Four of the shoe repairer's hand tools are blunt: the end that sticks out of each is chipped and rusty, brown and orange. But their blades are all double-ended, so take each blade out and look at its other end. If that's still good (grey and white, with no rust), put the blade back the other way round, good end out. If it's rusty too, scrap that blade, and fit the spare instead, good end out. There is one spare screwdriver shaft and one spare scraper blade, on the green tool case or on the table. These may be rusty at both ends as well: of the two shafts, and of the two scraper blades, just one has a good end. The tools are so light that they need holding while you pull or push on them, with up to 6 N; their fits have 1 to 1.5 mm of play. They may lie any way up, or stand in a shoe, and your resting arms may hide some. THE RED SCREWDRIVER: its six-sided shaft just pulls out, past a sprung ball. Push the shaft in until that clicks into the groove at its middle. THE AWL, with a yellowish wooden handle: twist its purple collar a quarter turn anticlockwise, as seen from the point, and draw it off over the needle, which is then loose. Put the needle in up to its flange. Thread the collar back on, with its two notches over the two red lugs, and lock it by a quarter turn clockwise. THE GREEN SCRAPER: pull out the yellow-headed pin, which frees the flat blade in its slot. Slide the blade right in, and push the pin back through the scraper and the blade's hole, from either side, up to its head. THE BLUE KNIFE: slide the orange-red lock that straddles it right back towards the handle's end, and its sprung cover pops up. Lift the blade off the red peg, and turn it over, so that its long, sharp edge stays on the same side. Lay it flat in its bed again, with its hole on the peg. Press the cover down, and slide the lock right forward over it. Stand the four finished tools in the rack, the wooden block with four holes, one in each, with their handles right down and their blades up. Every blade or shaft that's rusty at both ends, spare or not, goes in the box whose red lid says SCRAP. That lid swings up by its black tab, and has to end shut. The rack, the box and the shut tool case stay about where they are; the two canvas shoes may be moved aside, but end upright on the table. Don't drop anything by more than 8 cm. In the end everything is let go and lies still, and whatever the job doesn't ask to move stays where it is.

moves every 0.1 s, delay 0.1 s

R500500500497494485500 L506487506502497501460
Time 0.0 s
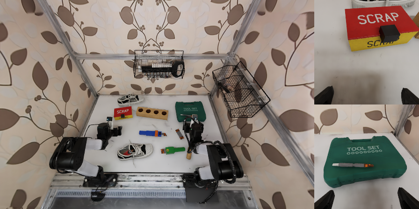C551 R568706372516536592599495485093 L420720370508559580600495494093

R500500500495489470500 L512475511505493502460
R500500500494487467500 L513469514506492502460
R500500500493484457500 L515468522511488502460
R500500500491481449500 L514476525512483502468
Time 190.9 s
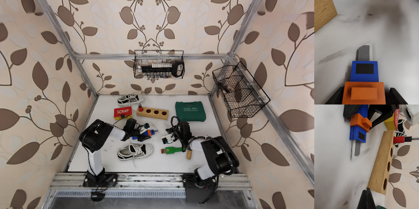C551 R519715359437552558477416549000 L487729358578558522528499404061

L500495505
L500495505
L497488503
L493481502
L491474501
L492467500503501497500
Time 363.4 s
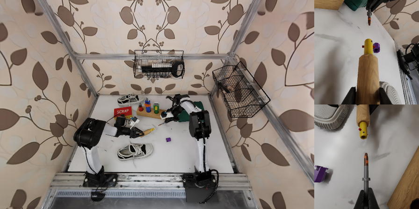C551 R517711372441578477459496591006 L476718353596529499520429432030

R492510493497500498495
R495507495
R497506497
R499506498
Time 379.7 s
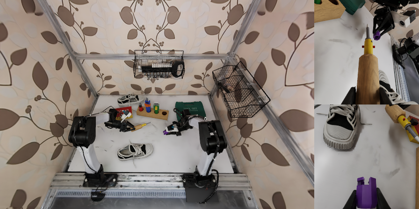C551 R517713352416554494476474593026 L461705358594532492517433428030

R482477538531493505490 L499502491494501499490
R482475539532492505490 L499503493495501499490
R482475539531493505490 L500502495495500500490
R483478536529493504490 L500500497497500500490
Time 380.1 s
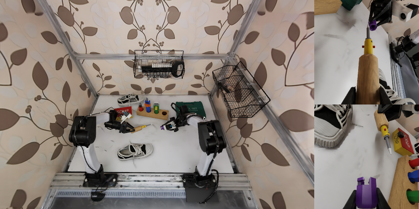C551 R512707362414551502471448580026 L461706354594532488515429431030

R486484529524494503490
R485491521517496502490
R485497513511498501490
R485501509507499501490
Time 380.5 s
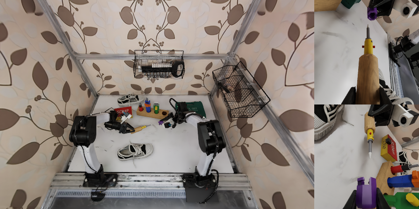C551 R508702367412548506468433567026 L461706354594531488515428432030

R487503508505500500490
R490505507503502500490
R490507506502502499490
R490508505502502499490
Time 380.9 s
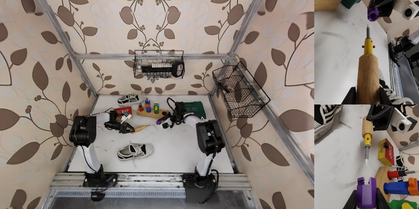C551 R504701367411546506468430564026 L461706354594531488515428432030

R492506507503502499490
R495506508503503498490
R498506510502503498490
R499505510503503498490
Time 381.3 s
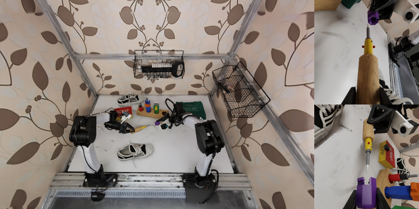C551 R502701366411545505468430564026 L461706354594531488515428433030

R500505510503503498490
R500505510503503498490
R500505508502503498490
R500505505
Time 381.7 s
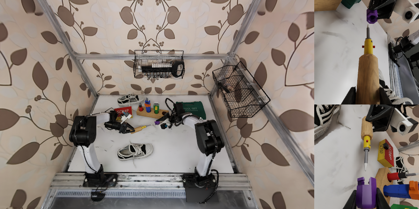C551 R502701367411546507469430564026 L461706354594531488515428433030

R499505503
R500505501
R500504500
R500502499
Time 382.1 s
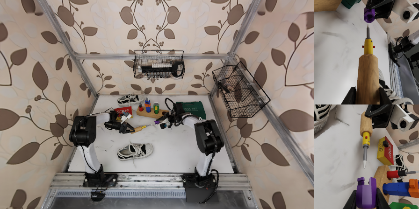C551 R501703368412547509469429563026 L461706354594531488515428433030

hold
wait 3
R495500498
R490501496
R486501495
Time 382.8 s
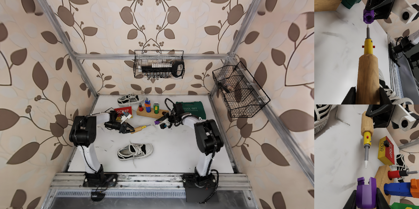C551 R501703368412547509469430564026 L461706354594531488515428433030

R485501495500502500490
R491499499
R496497502
R500494505502502501490
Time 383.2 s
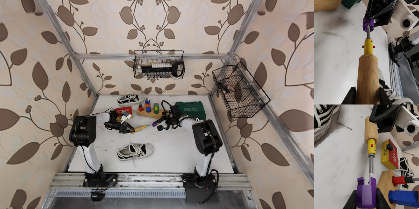C551 R497705365412547508468431565026 L461706354594531488515428433030

R500494504
R501494503
R501495502
R501495502
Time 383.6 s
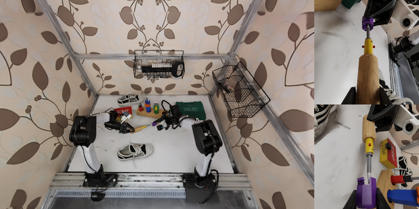C551 R496705366412547509469431565026 L461706354594531488515428433030

R501496501
R498496500
R496496499
R496497499
R497497499
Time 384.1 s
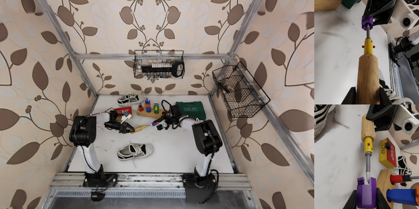C551 R496705366412547510470430565026 L461706354594531488515428432030

R497497498
R498497498
R493498497
R489499495
R486500495
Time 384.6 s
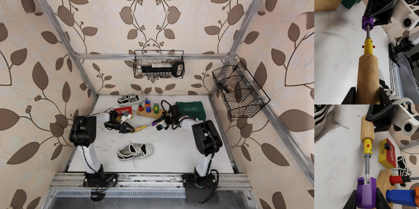C551 R495704366412547510470430565026 L461706354594531488515428432030

R485500495
R486500497
R486500497
R486501497
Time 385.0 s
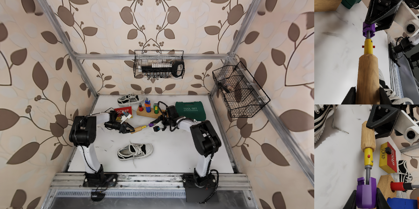C551 R490704363412547509469430564026 L461706354594531488515428432030

R486501498
R486502497
R486503498
R491504499
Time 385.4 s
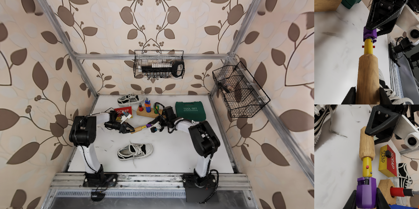C551 R486704362412547509469429564026 L461706354594531488515428432030

R491504499
R490504497
R489505497
R489505496
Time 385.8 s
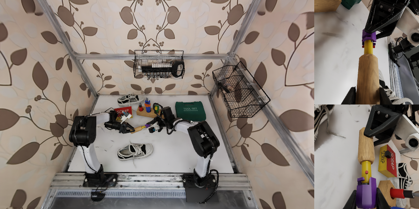C551 R484704362413547511470429564026 L461706354594531488515428432030

R487505495
R485505494
R488505495
R491505496
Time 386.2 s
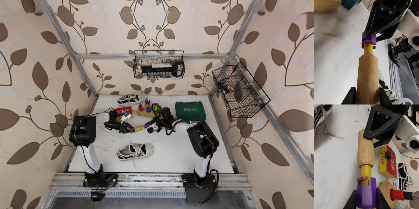C551 R482704362413548512470429564026 L461706354594531488515428432030

R493505496499497501490
R493505496499497501490
R494505497
R497504498
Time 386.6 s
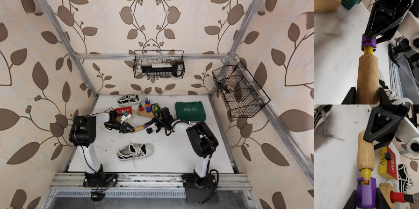C551 R480704361413547512470429564026 L461706354594531488515428432030

R499503498
hold
hold
hold
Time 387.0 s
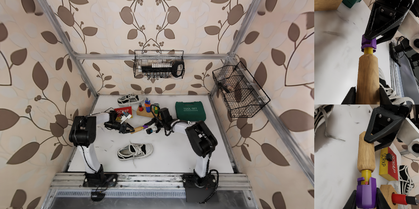C551 R480705361412547511470429564026 L461706354594533488516428432030

hold
L501498500
L501498500
R499500499492500498490 L501498501507499501490
R500500499485502495490 L501498501515498504490
R500500498478503492490 L501498500521497506490
R501500497476504491490 L501498502525497508490
R502502498474505489490 L502501504526497509490
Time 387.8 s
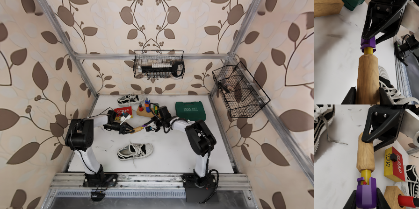C551 R479704361414551504467440573026 L460706353593537495521438424030

R504505497473505488490 L504504504525497510490
R505506497473505487490 L504504503525497510490
R505504497474505488490 L504503504526497510490
R505502498474506489490 L504502505527497510490
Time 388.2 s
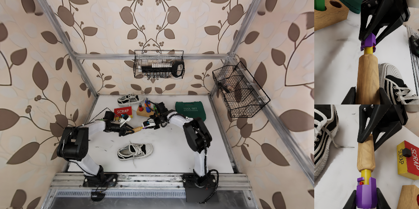C551 R479705360420560491464465587026 L460706353589546508529459413030

R505501498474506489490 L504501506528497510490
R505499498474506489490 L504500507528497510490
R504498499474505490490 L504499507529497509490
R504497499482504493490 L504498508522498506490
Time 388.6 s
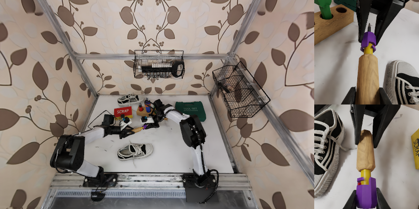C551 R479706360427565478466493594026 L460707352583552522534484408030

R504497498489503497490 L504498508515499504490
R504496499495502499490 L504497507509500501490
R502495500 L502497508508500501490
R501495501499501501518 L501497508508499501490
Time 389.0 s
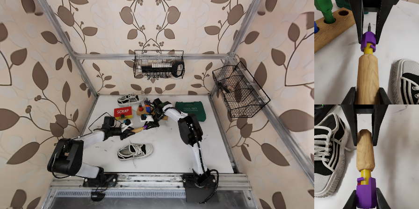C551 R480707359430565472468506594026 L460707352581553527535494407030

R501496500499501501518 L501497508507499501490
R500496500499501501516 L501497507507499501490
R502499501 L497499507504498501490
R503500502 L495502505502497501490
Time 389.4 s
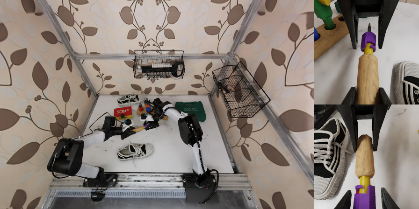C551 R479705359428563471468507595043 L462705353582550528533499406030

R503501502 L495503503500497502490
R510494504 L496504501
R516489506 L496503501
R519486508 L497502500
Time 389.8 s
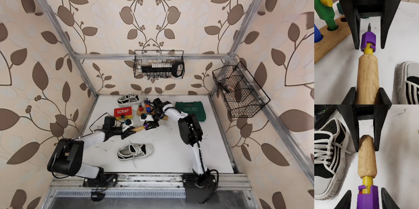C551 R479705359428563471468508594043 L462706354581550530534501406030

R520485508 L498501500
R519487506
R517489503
R514490502
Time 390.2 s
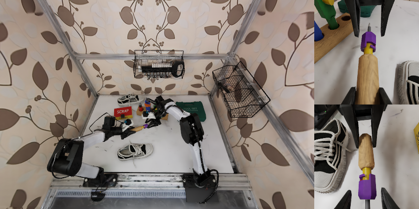C551 R483702361428563471469508595043 L461706354580551531535501406030

R513489502
R513489503
R514490503
R512491502
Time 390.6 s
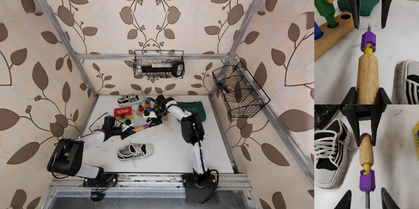C551 R485700362428564471469508595043 L461706354580552530535500406030

R510493501
R508494500
R507495500
R506495501
